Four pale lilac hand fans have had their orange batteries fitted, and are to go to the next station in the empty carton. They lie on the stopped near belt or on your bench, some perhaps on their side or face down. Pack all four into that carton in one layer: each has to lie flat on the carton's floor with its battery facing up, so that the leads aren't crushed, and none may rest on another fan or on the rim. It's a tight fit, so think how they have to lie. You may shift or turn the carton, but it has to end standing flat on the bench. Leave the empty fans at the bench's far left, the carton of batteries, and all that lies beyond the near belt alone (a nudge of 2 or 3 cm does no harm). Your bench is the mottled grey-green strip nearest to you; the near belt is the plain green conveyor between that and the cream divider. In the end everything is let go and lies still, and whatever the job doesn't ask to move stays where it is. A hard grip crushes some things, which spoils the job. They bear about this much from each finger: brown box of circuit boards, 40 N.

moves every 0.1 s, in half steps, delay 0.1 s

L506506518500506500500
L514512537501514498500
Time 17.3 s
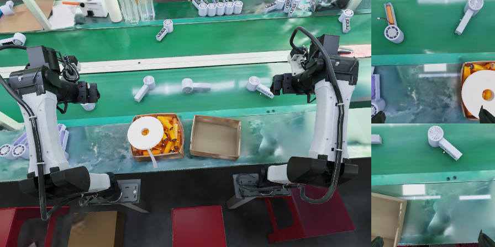C562 R584649362499589546600500503092 L408647357499589547600499504092

L520522560503522497500
L534526572502532494500
L539526563502532494500
L543526564502534494500
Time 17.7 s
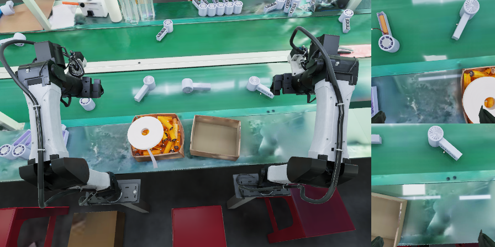C562 R584649362499589546600500503092 L410652367505589546600498493092

L548524565505536494500
L551528570506538492500
L556530571506538492500
L558528568508538494500
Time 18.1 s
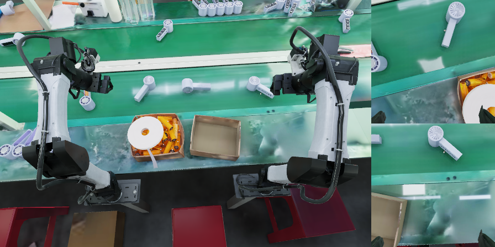C562 R584649362499589546600500503092 L416659378514588545597496478092

L561528568509540492500
L562528566509540492500
L563528565510540490500
L566526564512540492500
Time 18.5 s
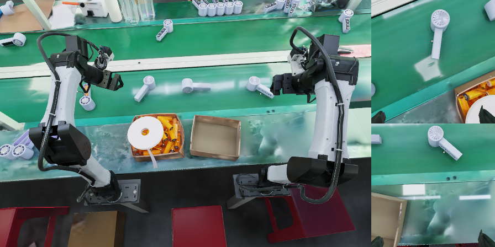C562 R584649362499589546600500503092 L424667388524587543592494461092

L569522561515540491500
L570524560516540490500
L571524558516538490500
L572528554513538490500
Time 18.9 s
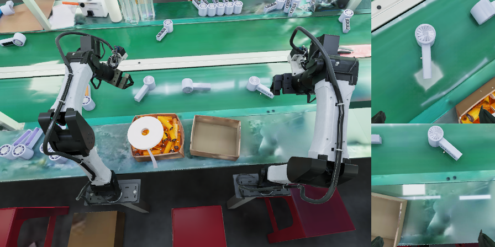C562 R584649362499589546600500503092 L432674398534584542583493445092

L575530551513538490500
L575528551516538490500
L577528548517538488500
L580530544517538488500
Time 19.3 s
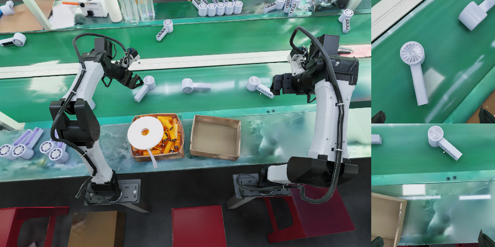C562 R584649362499589546600500503092 L442682406544581540573494432092

L580530542517538488500
L582532539517538488500
L581532537517538488500
L582532533517538488500
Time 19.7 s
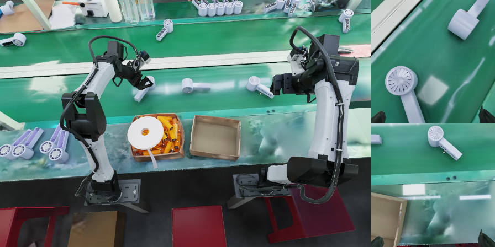C562 R584649362499589546600500503092 L452691412553577537560497420092

L583532531519538487500
L585532528520538485500
L585534525520538485500
L586536521517536485500
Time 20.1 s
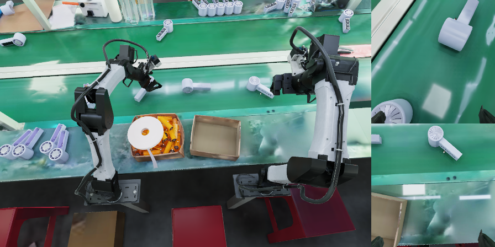C562 R584649362499589546600500503092 L463700417562571533546501411092

L584534520517534485500
L580528516517530485500
L565518512514526489500
L555512509512522489500
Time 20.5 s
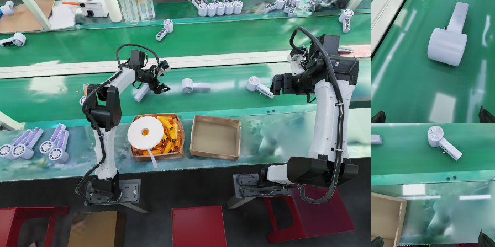C562 R584649362499589546600500503092 L474708419569567528534505406092

L548506511512518492500
L545504508510514490500
L543504507509514492500
L537504505506512492500
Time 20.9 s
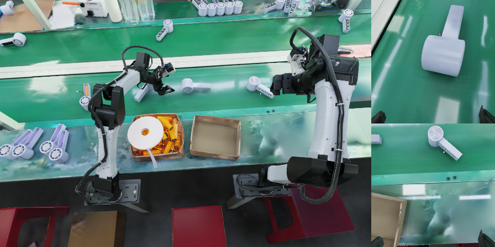C562 R584649362499589546600500503092 L478710421571565528529509405092

L533504507506510492500
L532502505506510492500
L532500505505510494500
L532500505505510494500
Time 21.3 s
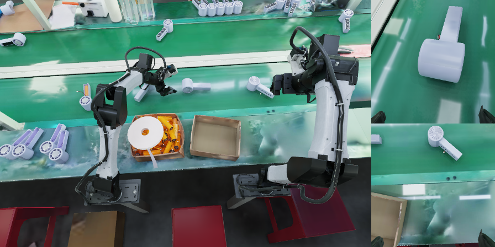C562 R584649362499589546600500503092 L481713421572564527527510404092

L529498506505510494500
L524496502504508493500
L519492502504508493500
L519490502504506493500
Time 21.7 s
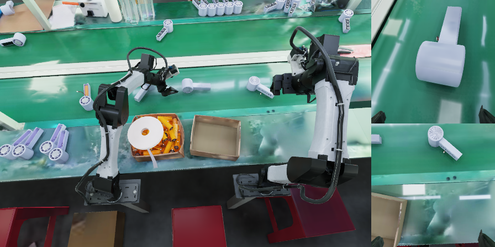C562 R584649362499589546600500503092 L482713422573563526526510404092

L517492501504506493500
L517492501502506494500
L516494500501506496500
L511496499
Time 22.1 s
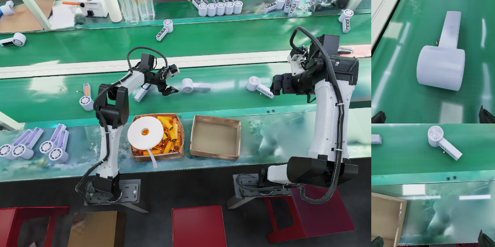C562 R584649362499589546600500503092 L484712422575561526525511404092

L505500497
hold
hold
hold
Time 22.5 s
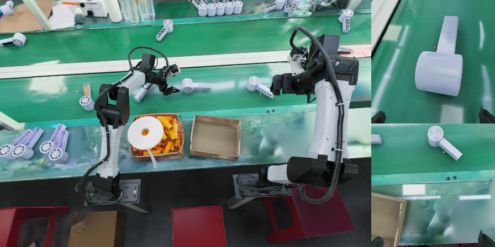C562 R584649362499589546600500503092 L484712422575561525523511403092

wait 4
L508498494501502498500
L517496485503504497500
L533510491
L543524494
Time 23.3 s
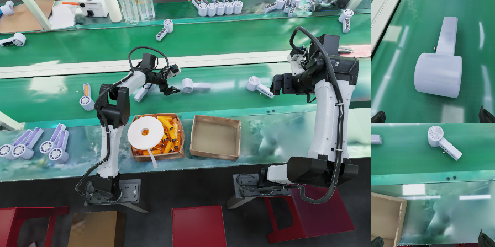C562 R584649362499589546600500503092 L487711422576559525522513403092

L533528494
L527536502493498499500
L522524511496496499500
L523514516
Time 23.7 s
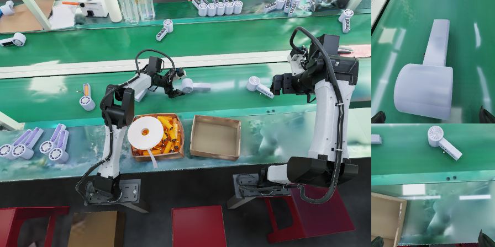C562 R584649362499589546600500503092 L492717421577560522519511402092

L520510514
L518510512
L514510511500494500500
L513510513500494500500
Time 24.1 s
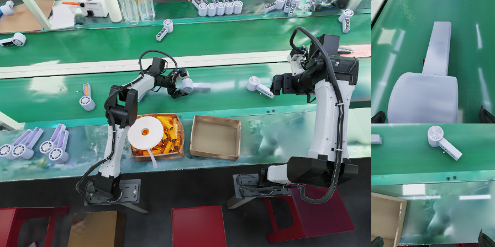C562 R584649362499589546600500503092 L496719422578559522519511402092

L511510512500494500500
L508508512500494500500
L507508511499494502500
L507506511500494503500
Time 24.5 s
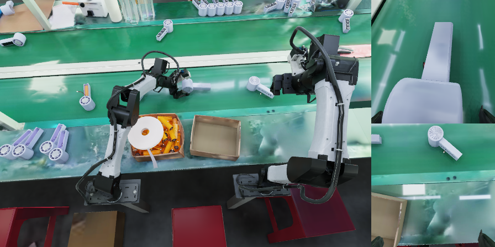C562 R584649362499589546600500503092 L498720422578559522519511402092

L505504509500494503500
L502504507
L499502507
L498502506
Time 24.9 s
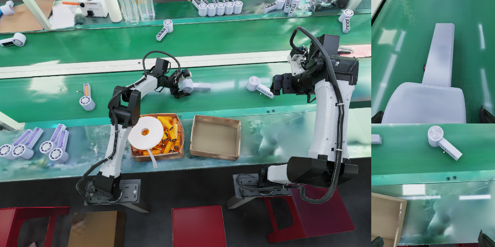C562 R584649362499589546600500503092 L499721423577559522519512403092

L498502506
L498502506
hold
hold
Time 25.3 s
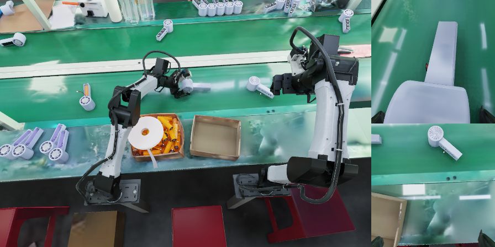C562 R584649362499589546600500503092 L498721423576560523521511403092

hold
hold
hold
R496500502500498500500 L501500498501500498460
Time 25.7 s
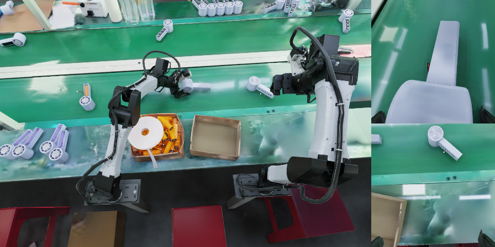C562 R584649362499589546600500503092 L498721424576560524522511403092

R495500503500496500500 L501498498501500498460
R488502506498490499500 L501502496498500499460
R482502509498486499500 L499504494497502500460
R476502511497480497500 L499504494497502500460
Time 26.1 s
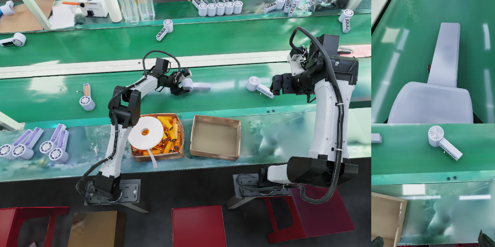C562 R584649362498589545600500505092 L498721424576559525522512403064

R470500512498476496500 L499502494497502500460
R464496512500472497500 L499492494
R463490514503468497500 L499482494
R460488514503468497500 L500460497
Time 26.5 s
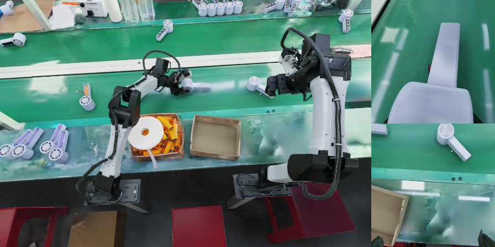C562 R580652363495591541599498516092 L498721424577560524522511403064

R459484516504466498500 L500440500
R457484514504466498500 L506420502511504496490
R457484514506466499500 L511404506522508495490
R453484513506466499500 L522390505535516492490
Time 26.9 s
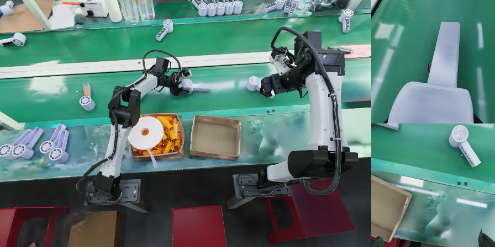C562 R575652365490591539595497531092 L498720422576562521521507403063

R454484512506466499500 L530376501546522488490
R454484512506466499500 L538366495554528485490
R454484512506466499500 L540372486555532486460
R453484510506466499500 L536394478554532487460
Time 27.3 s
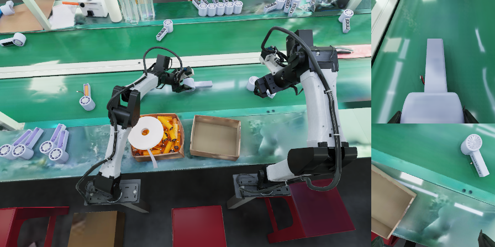C562 R569652366486592537589496545092 L504709423581553524512526404055

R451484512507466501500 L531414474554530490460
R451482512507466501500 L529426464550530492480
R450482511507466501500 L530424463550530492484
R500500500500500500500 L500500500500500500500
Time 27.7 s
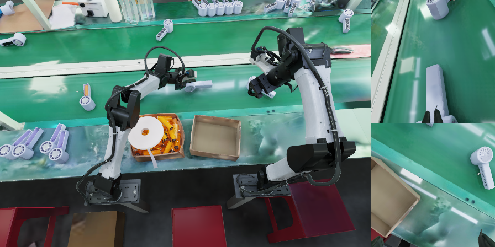C562 R563652368482592535581494558092 L509704419587544523500547412000

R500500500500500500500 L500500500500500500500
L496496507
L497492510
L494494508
